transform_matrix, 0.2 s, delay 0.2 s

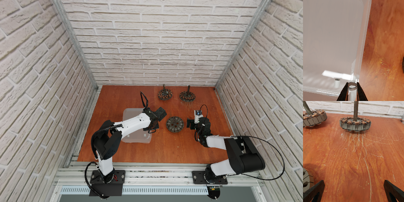R 370 -274 74, 89 -2 -46, 2 -100 8, 92. L 297 60 88, 35 7 -93, 20 -98 0, 12. Camera -117 58 886, 63 -1 -78, 0 -100 2
right matrix: 0.465 0.024 0.885 0.370 0.084 -0.996 -0.017 -0.274 0.882 0.082 -0.465 0.074; gripper: 0.092
left matrix: 0.914 0.203 0.351 0.297 0.189 -0.979 0.072 0.060 0.358 0.001 -0.934 0.088; gripper: 0.012

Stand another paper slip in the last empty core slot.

right matrix: 0.464 0.024 0.886 0.370 0.083 -0.996 -0.017 -0.274 0.882 0.082 -0.464 0.075
left matrix: 0.672 0.262 0.693 0.326 0.305 -0.950 0.063 0.009 0.675 0.168 -0.719 0.119; gripper: 0.009
